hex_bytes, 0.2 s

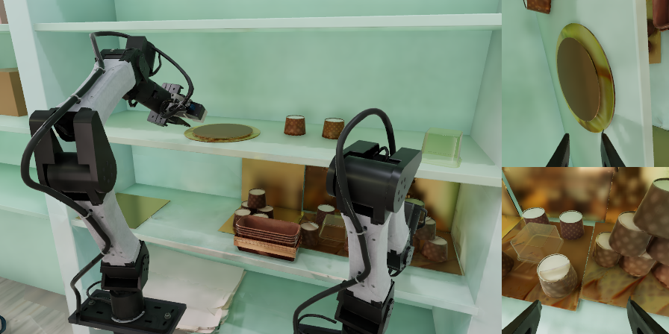R 324 473 775, 17 41 90, 98 0 -19, 79. L -158 186 878, 51 56 65, -35 83 -44, 26. Camera 553, 0 34 94, 100 0 0

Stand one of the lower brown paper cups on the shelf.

7B974A89B8E87F97AD265800800800800800800B45
